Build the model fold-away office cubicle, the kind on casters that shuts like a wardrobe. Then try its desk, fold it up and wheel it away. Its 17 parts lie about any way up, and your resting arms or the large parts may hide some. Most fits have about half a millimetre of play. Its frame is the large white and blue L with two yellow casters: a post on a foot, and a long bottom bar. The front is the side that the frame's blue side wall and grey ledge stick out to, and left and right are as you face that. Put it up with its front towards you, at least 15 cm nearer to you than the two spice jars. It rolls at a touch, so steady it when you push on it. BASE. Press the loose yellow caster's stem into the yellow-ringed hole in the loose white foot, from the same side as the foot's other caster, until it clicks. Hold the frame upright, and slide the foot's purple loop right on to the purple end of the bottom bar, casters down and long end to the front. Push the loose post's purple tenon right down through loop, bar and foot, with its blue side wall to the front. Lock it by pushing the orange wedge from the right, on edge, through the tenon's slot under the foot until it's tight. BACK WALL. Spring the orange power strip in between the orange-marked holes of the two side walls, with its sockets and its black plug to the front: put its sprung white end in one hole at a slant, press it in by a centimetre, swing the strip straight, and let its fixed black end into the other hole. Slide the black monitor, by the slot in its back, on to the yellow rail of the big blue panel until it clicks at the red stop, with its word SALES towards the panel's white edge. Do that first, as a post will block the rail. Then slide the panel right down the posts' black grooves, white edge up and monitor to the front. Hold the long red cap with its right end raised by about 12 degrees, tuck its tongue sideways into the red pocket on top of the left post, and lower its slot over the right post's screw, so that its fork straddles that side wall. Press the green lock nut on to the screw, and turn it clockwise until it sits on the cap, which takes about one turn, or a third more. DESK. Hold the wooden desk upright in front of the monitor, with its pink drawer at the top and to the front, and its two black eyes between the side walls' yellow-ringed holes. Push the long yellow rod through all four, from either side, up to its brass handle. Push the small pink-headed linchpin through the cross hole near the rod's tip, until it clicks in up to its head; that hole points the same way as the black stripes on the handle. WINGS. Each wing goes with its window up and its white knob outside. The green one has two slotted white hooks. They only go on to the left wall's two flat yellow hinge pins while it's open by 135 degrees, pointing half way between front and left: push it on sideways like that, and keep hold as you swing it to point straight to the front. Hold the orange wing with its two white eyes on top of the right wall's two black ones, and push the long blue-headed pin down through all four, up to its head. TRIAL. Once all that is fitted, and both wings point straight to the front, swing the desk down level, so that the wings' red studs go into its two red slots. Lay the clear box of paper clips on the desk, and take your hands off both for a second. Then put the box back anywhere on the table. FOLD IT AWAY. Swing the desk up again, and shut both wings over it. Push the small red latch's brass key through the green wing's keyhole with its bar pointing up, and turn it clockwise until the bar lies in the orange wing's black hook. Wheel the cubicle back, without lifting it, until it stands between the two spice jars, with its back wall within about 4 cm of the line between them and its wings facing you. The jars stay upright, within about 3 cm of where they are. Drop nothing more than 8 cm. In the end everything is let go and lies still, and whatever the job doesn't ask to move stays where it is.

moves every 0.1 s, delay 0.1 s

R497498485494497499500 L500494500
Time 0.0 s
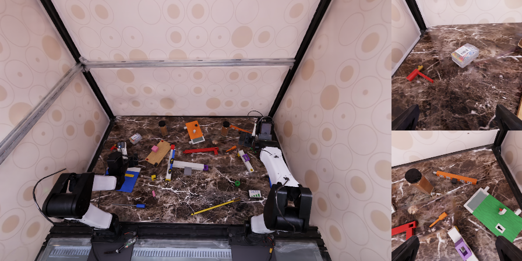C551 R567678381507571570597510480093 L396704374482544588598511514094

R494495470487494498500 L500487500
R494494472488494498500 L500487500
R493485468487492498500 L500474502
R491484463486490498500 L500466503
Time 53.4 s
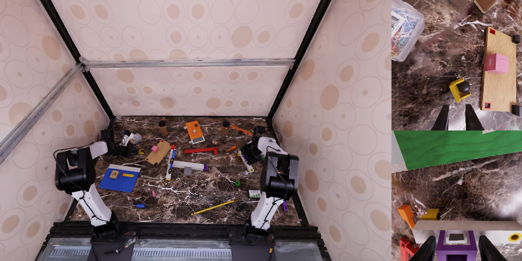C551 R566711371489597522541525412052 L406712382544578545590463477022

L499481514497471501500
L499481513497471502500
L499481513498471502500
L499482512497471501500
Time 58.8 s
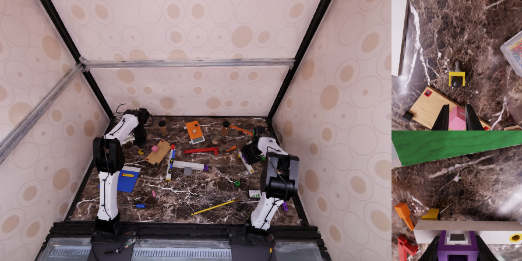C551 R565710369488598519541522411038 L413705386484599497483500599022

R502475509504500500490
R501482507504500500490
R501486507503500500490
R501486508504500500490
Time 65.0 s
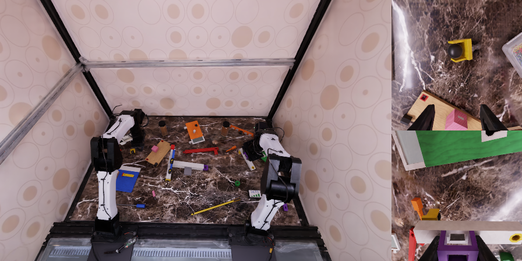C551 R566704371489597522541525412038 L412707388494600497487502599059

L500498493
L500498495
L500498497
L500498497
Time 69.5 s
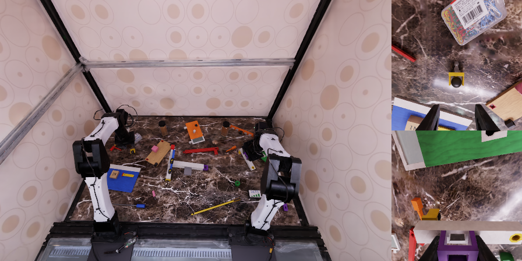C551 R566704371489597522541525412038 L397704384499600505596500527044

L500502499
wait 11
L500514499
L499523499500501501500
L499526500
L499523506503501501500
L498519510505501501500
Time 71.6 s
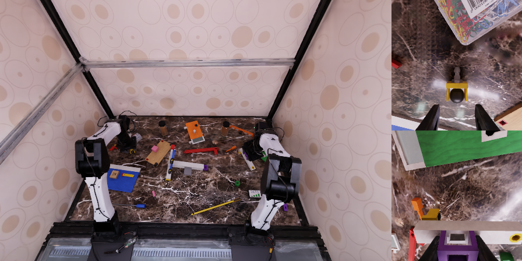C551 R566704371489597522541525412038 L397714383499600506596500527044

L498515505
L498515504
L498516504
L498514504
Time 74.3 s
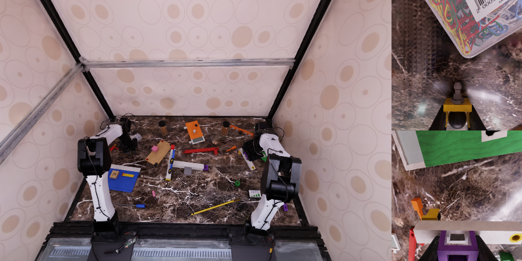C551 R566704371489597522541525412038 L397718384498600505597500526025

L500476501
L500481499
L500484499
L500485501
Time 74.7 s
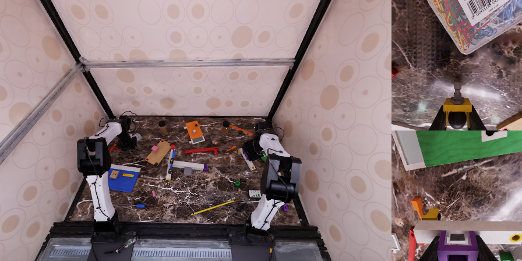C551 R566704371489597522541525412038 L397716384498600504597501526025

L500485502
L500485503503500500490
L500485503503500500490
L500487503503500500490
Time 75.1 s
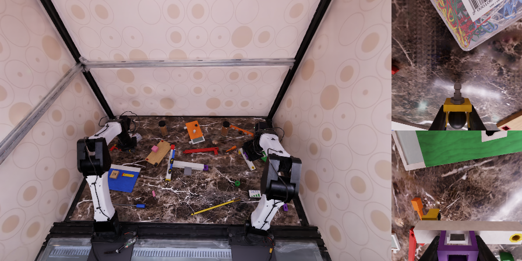C551 R566704371489597522541525412038 L397714384498600504597501526025

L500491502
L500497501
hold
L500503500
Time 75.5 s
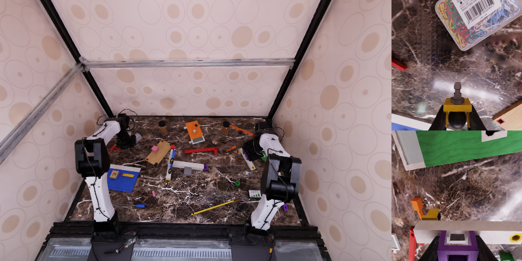C551 R566704371489597522541525412038 L397711384498600506597500526025

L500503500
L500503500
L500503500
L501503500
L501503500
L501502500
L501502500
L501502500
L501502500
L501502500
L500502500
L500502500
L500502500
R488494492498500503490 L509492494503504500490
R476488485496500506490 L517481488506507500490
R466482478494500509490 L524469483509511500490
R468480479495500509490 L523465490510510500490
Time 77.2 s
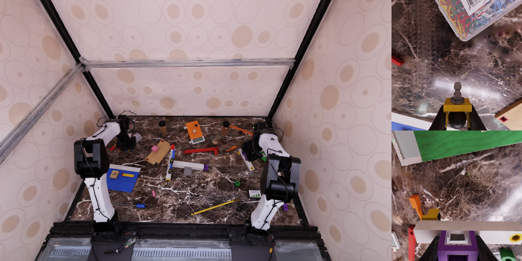C551 R561704369485597519540523411038 L399710380498600506597500522025

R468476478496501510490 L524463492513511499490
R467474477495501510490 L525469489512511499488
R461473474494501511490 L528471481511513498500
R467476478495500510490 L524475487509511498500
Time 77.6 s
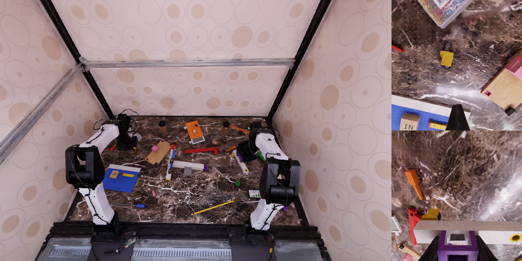C551 R552699364477596514539523411038 L406700375500599517599498512000

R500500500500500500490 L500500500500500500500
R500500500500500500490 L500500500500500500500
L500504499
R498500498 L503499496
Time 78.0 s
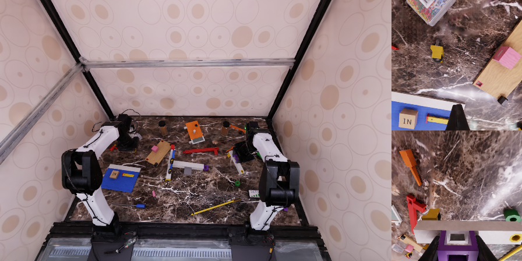C551 R549698363475596513538522410038 L408698375501598519600497508000

R500499498 L502498497
R500499498 L502498497
R500499498 L497502499507502500540
R500499498 L493505501514503501540
R500499498 L489507505520504501526
R500500498 L486502516525505502500
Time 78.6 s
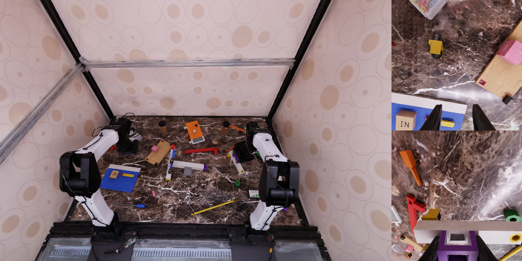C551 R549698363475596513538522410038 L407703371501597523600498506040

L485499524529506502500
L487499526530506502500
L487498524530507502500
L488494525530507503500
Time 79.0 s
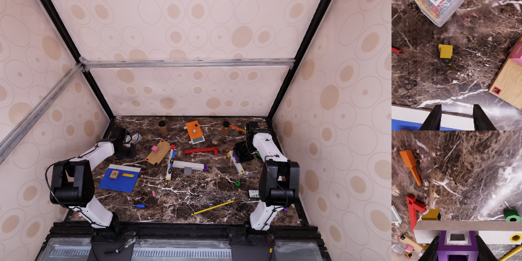C551 R549698363475596513538522410038 L402708372501591542600498502040

L492489524525506502500
L495487525522505502500
L497487524518504501500
L497490520516503501500
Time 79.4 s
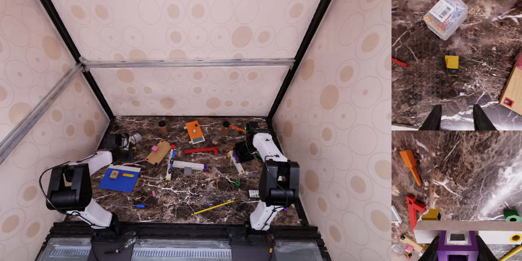C551 R549698363475596513538522410038 L399709376501582557600500498040

L497494517514503501500
L497497515512503501500
L497498514511502501500
L498498511508502500500
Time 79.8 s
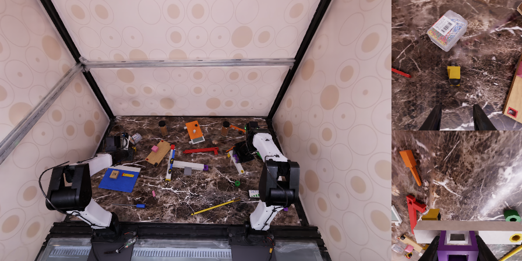C551 R549698363475596513538522410038 L398708378501577564600501497040

L499499508506502500500
L499499506504501500500
L500500505503501500500
L500501504
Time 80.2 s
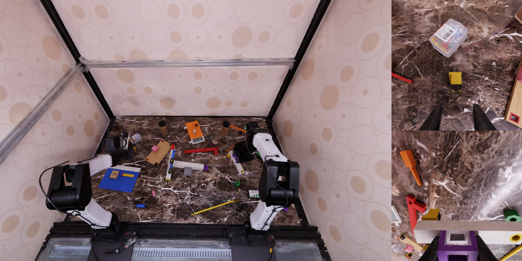C551 R549698363475596513538522410038 L398708380501575566600502496040

L500501503
L500501502
hold
hold
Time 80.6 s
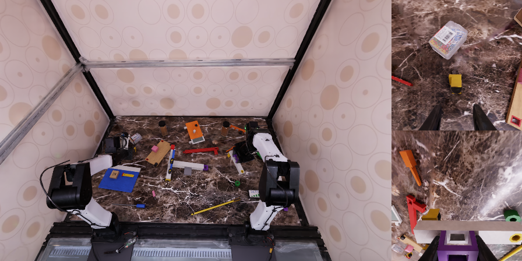C551 R549698363475596513538522410038 L398708381502574568600502495040

hold
L499508507
L499514512
L499515515500500499500
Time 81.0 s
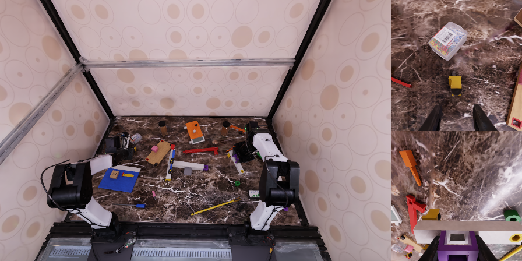C551 R549698363475596513538522410038 L398711381502575566600501495040

L499507517
L499497521505500500500
L499494522505500500500
L499496519504500500500
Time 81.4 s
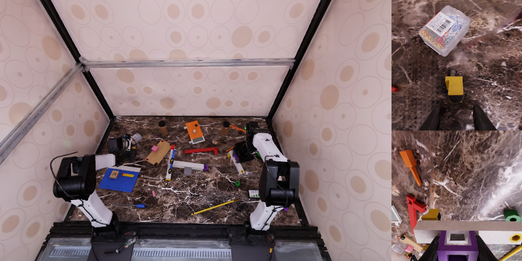C551 R549698363475596513538522410038 L398716384503576565600501495040

L500496515503500500500
L500496513503500500500
L500497513503500500500
L500497515503500500500
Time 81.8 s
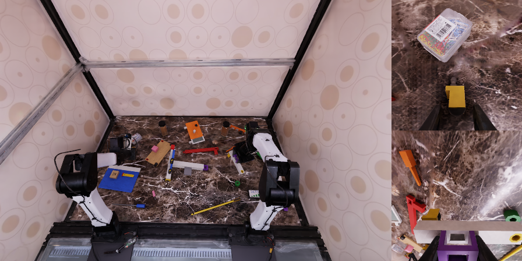C551 R549698363475596513538522410038 L398718386503575566600501495040

L500497514
L501495512
L501492510
L501492508
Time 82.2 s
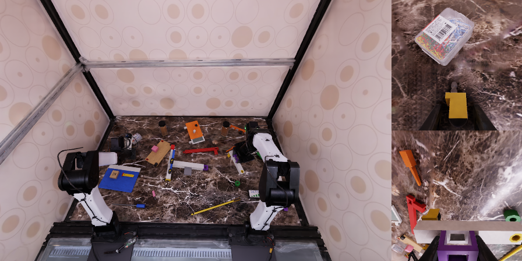C551 R549698363475596513538522410038 L398719387503575566600501495040

L501492508
L501492508
L501493507
L501496504
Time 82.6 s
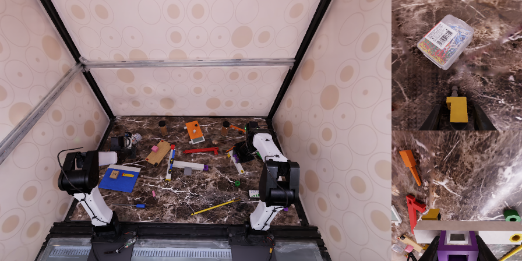C551 R549698362475596513538522410038 L398717389503574567600501495040

hold
hold
hold
L500502500500500500495
L501504500500500500495
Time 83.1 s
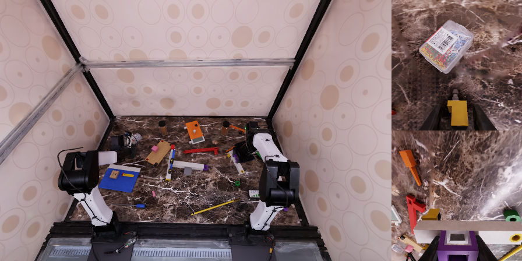C551 R549698362475596513538522410038 L398717389503574568600501495039

L501503500500500500491
L501503500500499500491
L501501500500499500491
L501501500500500500491
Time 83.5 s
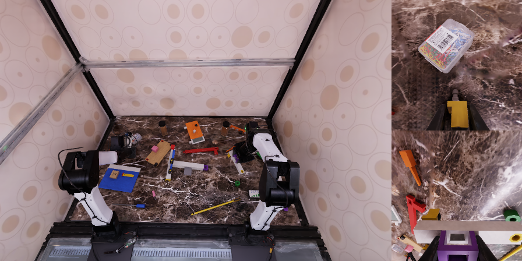C551 R549698362475596513538522410038 L397718389503574567600501495026

L500501500500500500491
L501501500500500500491
L501501500500500500491
L500501500500500500495
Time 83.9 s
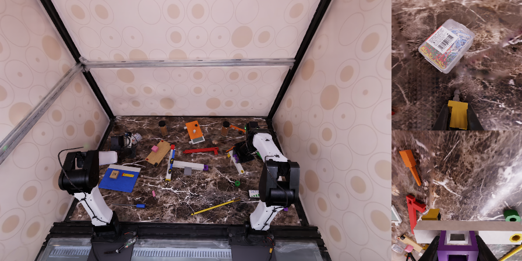C551 R549698362475596513538522410038 L397718390503574568600501495021

L500501499500500500495
L501501499500500500495
L500501499500500500506
hold
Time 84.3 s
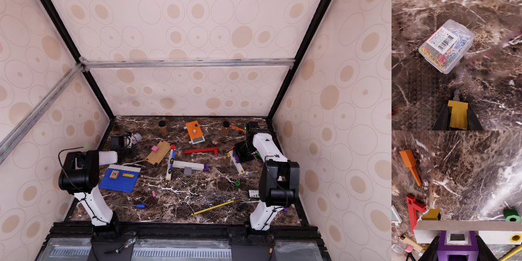C551 R549698362475596513538522410038 L398718390503573568600501495021

hold
L500496499
L500491499
L500486498
L500482498
L500482499
L500482501
L500484502
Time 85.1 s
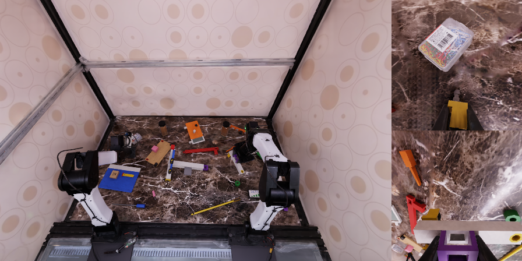C551 R549698362475596513538522410038 L398717389503575567600500495021

L500485502
L500485502
L499485503
L499486503
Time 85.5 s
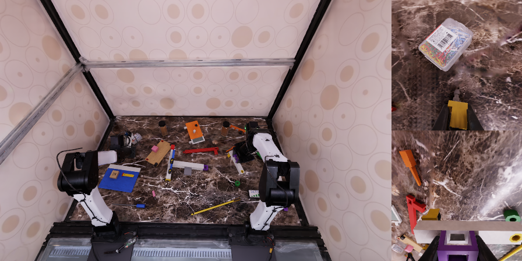C551 R549698362475596513538522410038 L398715389503575567600500495021

L499491502
L500498500
L500502499
L500502499
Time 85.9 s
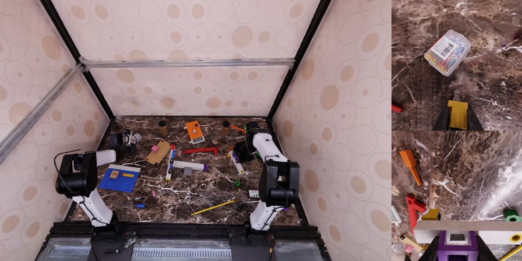C551 R549698362475596513538522410038 L398713390503573568600501495021

hold
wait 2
R491496495506495502490
R483493490512489505490
R475489487517485507490
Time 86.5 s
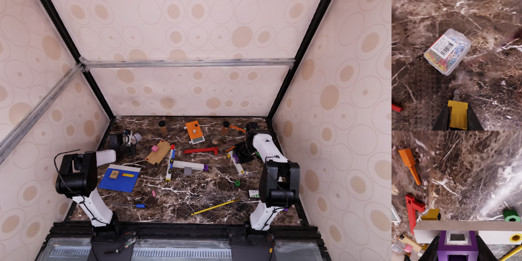C551 R548698360474595514541524412038 L398713389503574568600501495021

R470485491520482509490
R469485496522481510490
R468486497522481510490
R468486497522481510490
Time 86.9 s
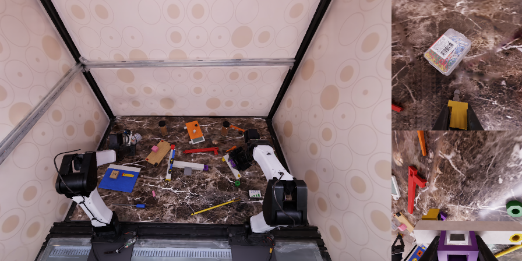C551 R540695353464590525553542426038 L398713389503574568600501495021

R467485497523481511490
R467483498524480511490
R467483497524480511490
R466481498525480511490
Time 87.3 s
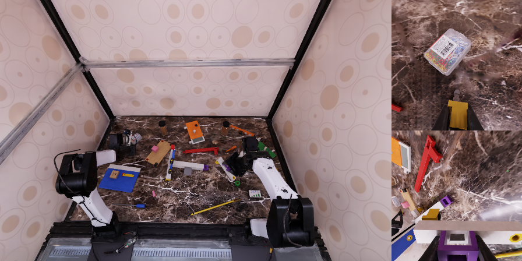C551 R531692347452581533561558445038 L398713389503574568600501495021

R466480497525480512490
R466479497525480512490 L500494500
R466478497525480512490 L500487500
R465477497526479512490 L509480492500504497500
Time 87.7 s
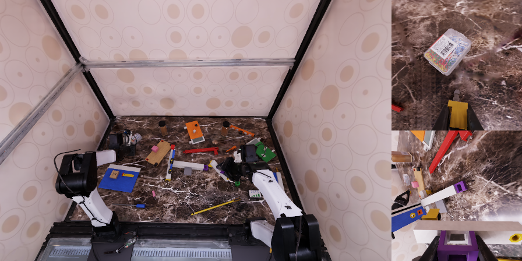C551 R523690342439570537563571469038 L398713389503574567600501495021

R465476496526479512490 L517474483500509494500
R467476496525480512490 L528472475501514491500
R469475497525481512490 L535479467499517489500
R474476499522484510490 L533492466497517490500
